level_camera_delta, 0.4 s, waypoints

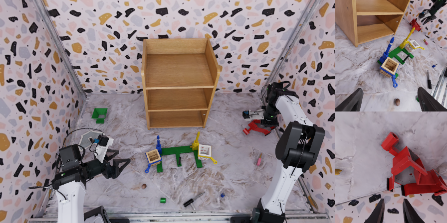R 502 763 565, 21 97 15, 20 -19 96, 26. L -169 690 342, 72 38 58, 69 -35 -63, 76. Camera 883, 1 77 64, 100 -2 0

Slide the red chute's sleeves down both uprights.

R518525502497499498499 L500499500500500500501
